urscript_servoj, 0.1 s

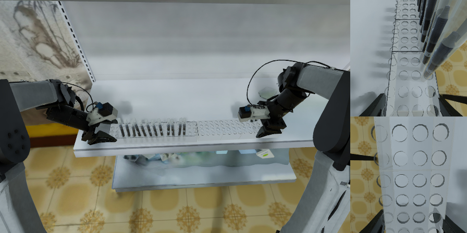R joints -20 128 97 -64 -14 -111, 392 -324 26, -1 25 -97, 100 2 0, 65. L joints 11 130 90 -63 48 107, 391 180 39, 0 -76 -65, -100 0 0, 65. Camera 54 1 572, 59 -5 -80, -6 -100 2
servoj([-0.3405, 2.2331, 1.6909, -1.1226, -0.2429, -1.9391]) # right
rq_move(75) # right
servoj([0.1967, 2.2671, 1.5665, -1.1019, 0.8461, 1.8757]) # left
rq_move(75) # left

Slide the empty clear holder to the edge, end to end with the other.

servoj([-0.3447, 2.2289, 1.6951, -1.1298, -0.2499, -1.9319]) # right
rq_move(87) # right
servoj([0.1967, 2.2671, 1.5667, -1.1019, 0.8458, 1.8746]) # left
rq_move(86) # left
